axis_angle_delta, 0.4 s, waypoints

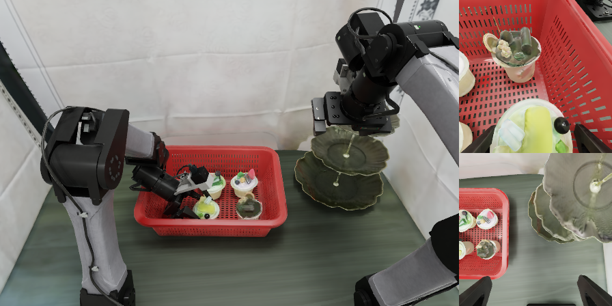R 270 -195 306, 45 0 -89, -1 -100 -1, 92. L 259 92 62, -18 -79 -58, -98 20 3, 78. Camera -236 34 679, 76 -1 -65, -1 -100 0

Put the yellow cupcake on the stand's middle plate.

left position: 0.6 -0.1 -0.6; rotation: 0.05 -0.99 -0.10 1.4; gripper: 7.6
